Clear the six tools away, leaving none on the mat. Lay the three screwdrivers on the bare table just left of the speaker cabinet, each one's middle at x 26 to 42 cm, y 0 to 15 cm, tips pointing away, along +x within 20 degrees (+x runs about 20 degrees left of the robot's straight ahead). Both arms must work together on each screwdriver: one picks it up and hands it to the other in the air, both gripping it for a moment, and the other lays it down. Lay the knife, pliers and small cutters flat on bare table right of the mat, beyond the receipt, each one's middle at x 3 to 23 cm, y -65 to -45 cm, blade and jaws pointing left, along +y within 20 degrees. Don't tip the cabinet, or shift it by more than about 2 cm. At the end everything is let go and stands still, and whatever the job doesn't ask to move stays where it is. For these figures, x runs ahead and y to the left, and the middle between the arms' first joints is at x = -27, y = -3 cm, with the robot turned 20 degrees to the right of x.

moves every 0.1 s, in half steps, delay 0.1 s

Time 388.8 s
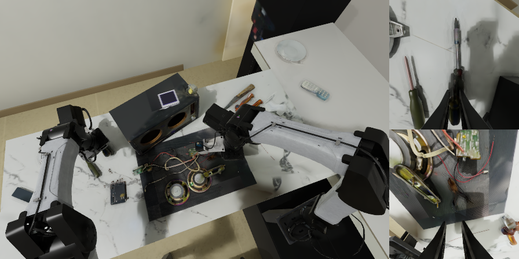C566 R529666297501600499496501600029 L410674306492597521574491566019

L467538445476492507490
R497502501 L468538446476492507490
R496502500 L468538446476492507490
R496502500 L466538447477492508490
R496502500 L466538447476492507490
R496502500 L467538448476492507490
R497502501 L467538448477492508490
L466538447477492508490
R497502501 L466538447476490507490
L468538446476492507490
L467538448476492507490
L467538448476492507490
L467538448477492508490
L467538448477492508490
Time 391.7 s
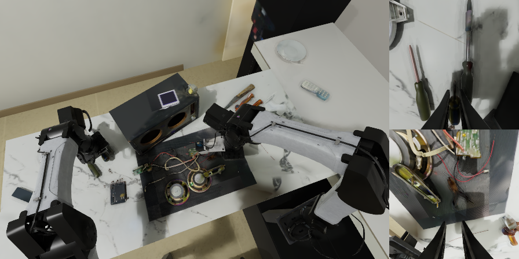C566 R529666297501600499496501600029 L410676302493599513574496568019

L466506479495494509490
L467506477493494508490
L467504477493494508490
L468508475492494510490
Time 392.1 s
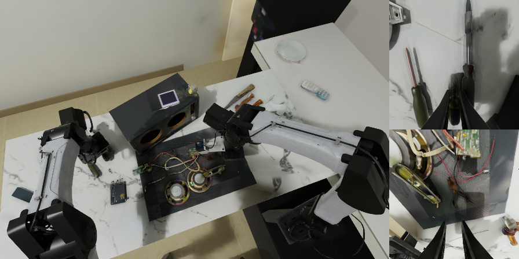C566 R529666297501600499496501600029 L409677302492599514574496568019

L471514475491494509490
L471512475491494509490
L470506476491494509490
L471506475491494509490
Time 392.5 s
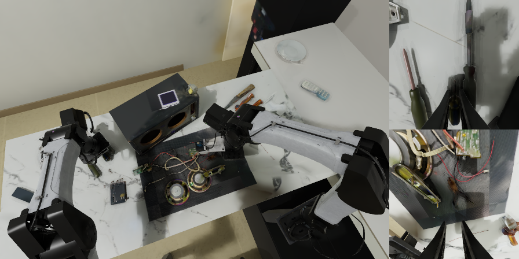C566 R529666297501600499496501600029 L409678302492599515574496568019

L472506473491494509490
L472506473491494509490
L472504473492494507490
L472502476492494507490
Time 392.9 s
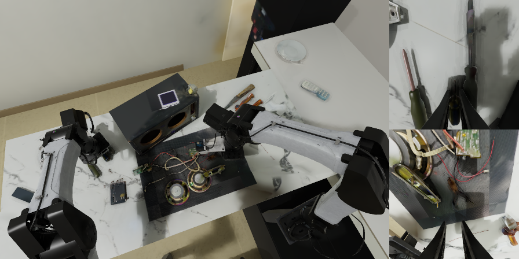C566 R529666297501600499496501600029 L408679302491599514573497568019

L474502476493494505490
L482502479494496503490
L494502485495498502490
L505500491
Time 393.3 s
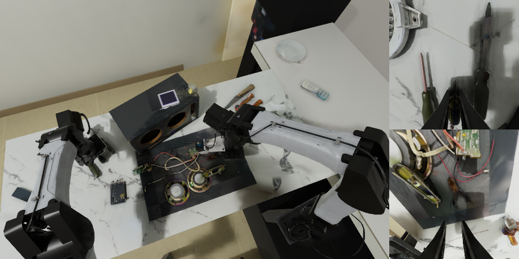C566 R529666297501600499496501600029 L405679300488598513572500570019

L507500492
L507500495
L507500495
L506500497
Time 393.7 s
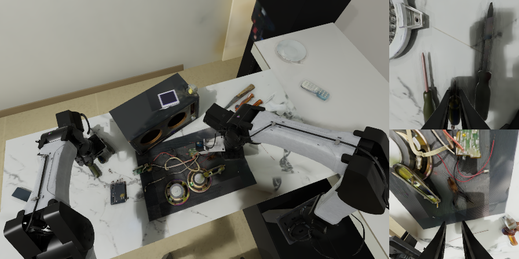C566 R529666297501600499496501600029 L405679300487598512572501570019

L506500497
L508500498
R497520501500496500500 L505498498499502497516
R495540502500492500500 L503496502499502497516
R495562502500492500500 L502496501499500497515
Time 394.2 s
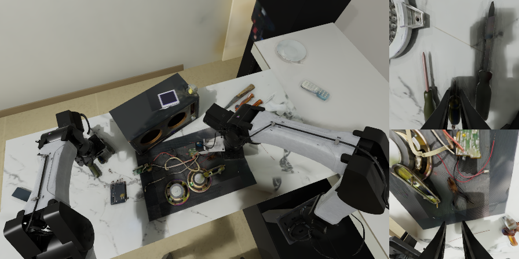C566 R529668297501600499495501600029 L405679299487599511572502570033

R493574501500494500500 L503496506
R491566504 L501480510
R487554507504496505500 L500464512
R486532508506498506500 L500450516
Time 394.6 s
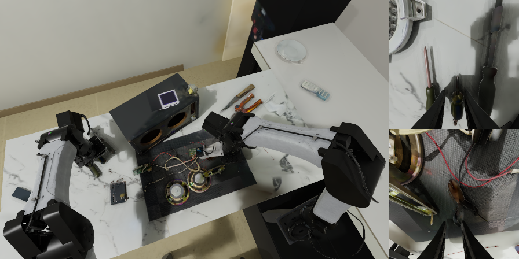C566 R530679296503600497493503600029 L406678296489599507572503570034

R487516507506498506500 L496444523509502500500
R491516504504498505500 L496450523509502500500
R493516505504498505500 L497460521509502500500
R492516507 L497468521509502500500
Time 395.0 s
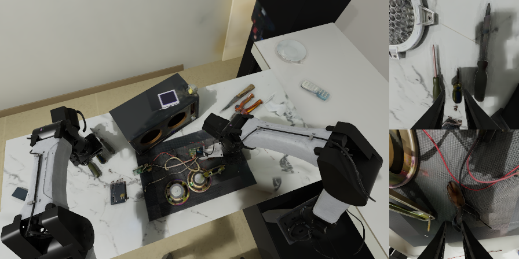C566 R530679296503600497493503600029 L405671297489599507572503570034

R491516504 L498474520509502500500
R491516504 L496470523509502500500
R491516504 L495468525511502501500
R491514504 L494468527511500501500
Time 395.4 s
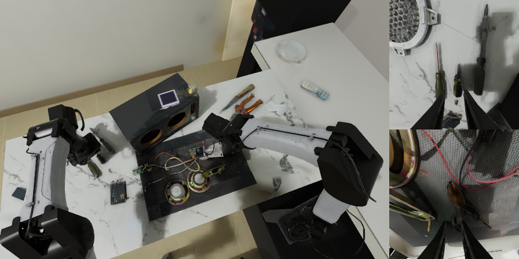C566 R530679296503600497493503600029 L406668297489599507572503570034

R491512504 L496484523509502500500
R491510504 L496492523509502500500
R492510507503498504471 L496498523509502500500
R492510507503498504471 L495498525509502500500
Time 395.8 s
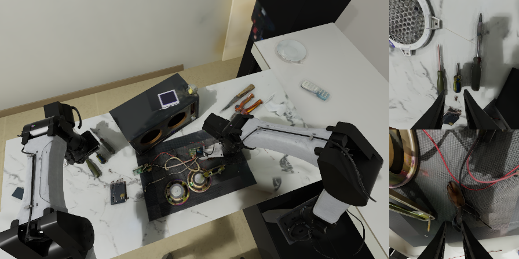C566 R529679297502600499493501600015 L406666297489599507572503570034

R495510502501498503486 L495498525509500500500
R494510499501498503486 L496500523509500500500
R495510497502498501486 L499502518507500499500
R497510498 L499504513
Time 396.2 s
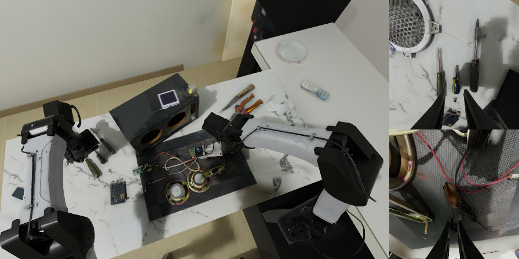C566 R529679297502600499492501600015 L405666299488599509572502570034

R499510497 L501504510
R499510497 L501502507
R499510497
R498510499
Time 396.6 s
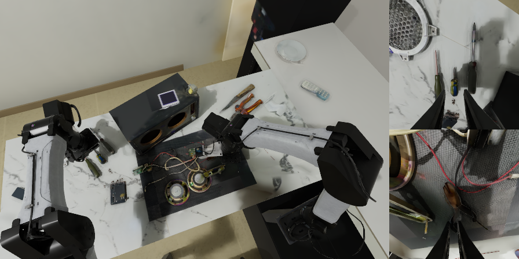C566 R529679297502600499492501600015 L405666300489599511572501570034

R499510497
R499510497
R499510497
R508500493 L502488492
R521492487 L505476487
R528458483 L507458474
R531424481 L511436463
R538408505 L515420453504502505500
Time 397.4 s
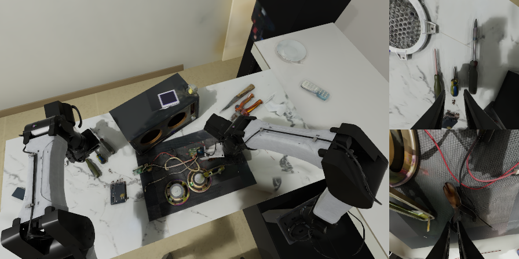C566 R532678295502600498492502600015 L406667298490599508572502570034

R544400531505496503490 L514406450511504509500
R544408548506494506490 L513410452513504510500
R551430556507492504490 L507422463518506512510
R553448557508488502490 L503436465519508515510
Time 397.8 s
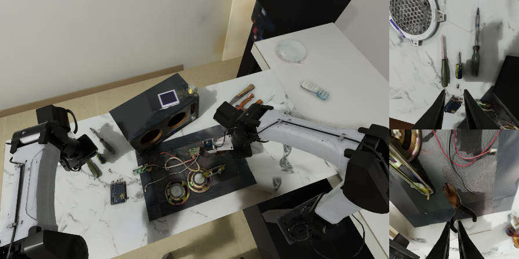C566 R538668302501600499493501600015 L409657290488599511573501569039

R555456565510486503490 L504446461521508516506
R538460551510488503490 L497450476519506515500
R535458556511486504490 L496446479520506518507
R538460563512486502490 L493446480522506519507
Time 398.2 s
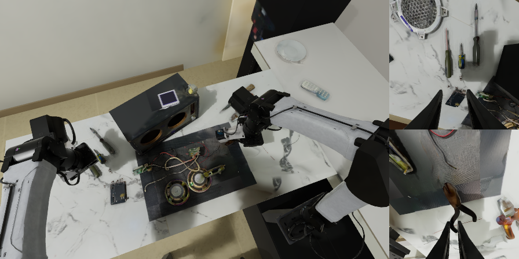C566 R547666311500600500489500599015 L411653284485597518575499566049

R547460572512486502490 L500450463520506518500
R540468559511490501490 L497450473518506517500
R539474558510488499490 L495446476520506518506
R540482559508486498490 L495450476522506519506
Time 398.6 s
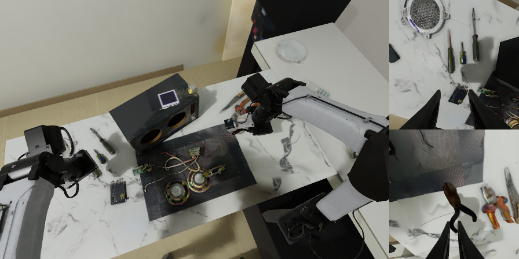C566 R554664320498600504487496599015 L412650279482595524577499564053

R546482574508488498490 L498454462522506519500
R540482559508492498490 L495454472518504517500
R538482560510490499490 L493450476520504518507
R537484562510488499490 L494452474520506518507
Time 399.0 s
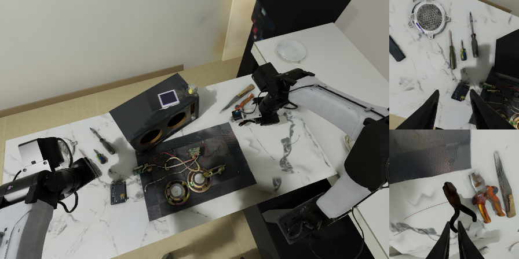C566 R561664329498600506484494599015 L414646275478593531579499561059

R541484578512488500490 L499456461520506518500
R535484565510492499490 L496458470518504517500
R535486565510492499490 L492456477518504517505
R533484569512492500490 L492460477518504517505
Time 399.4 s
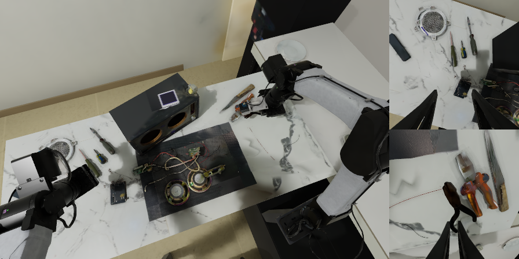C566 R567664339498600509482491598015 L415643269475589537581499558065

R537486582512492500490 L496464470516504516500
R531486563510494499490 L495464476515502515500
R533486564510494499490 L493464484514502512500
R532486566509492500490 L492470486514502512500
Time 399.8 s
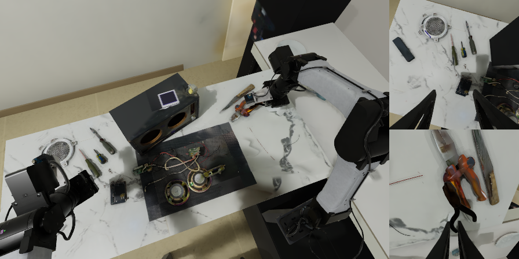C566 R573665349498599512480487597015 L416641266473587542582499557067

R536486579512492500490 L495474481512502511500
R530488560509494500490 L495476484510500510500
R533490555507494499490 L493474492510500510500
R530488560508492502490 L490478497510500508500
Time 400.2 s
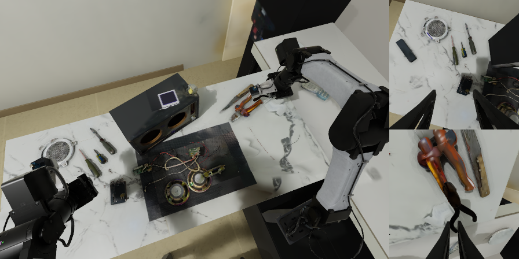C566 R579666360498599516478484596015 L416640264471585544583499556067

R534486578511492501490 L491482495508498507500
R526488556506494501490 L491480495508498507500
R528506548500494500490 L494482494508498507500
R524520539495494502490 L493482496506498506500
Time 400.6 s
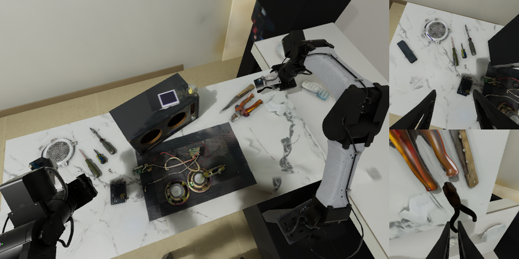C566 R584666371497598520476479595015 L416639264470584545583500556067

R517522535495494502490 L495488497504500505500
R508532514490496501490 L496494500
R504530497487498499490
R497522496488498500490
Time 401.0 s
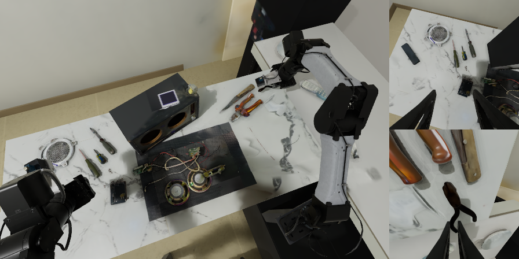C566 R586674375497599516474484595015 L415637264469583546583500556067

R495518497493498501490
R497514494
R497510494
R497510496497500501490
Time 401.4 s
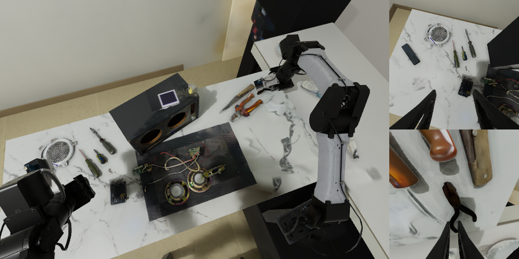C566 R586678375497599513474487596015 L415637264469583546583500556067

R496508500
R496506503
R496510503
R496512503
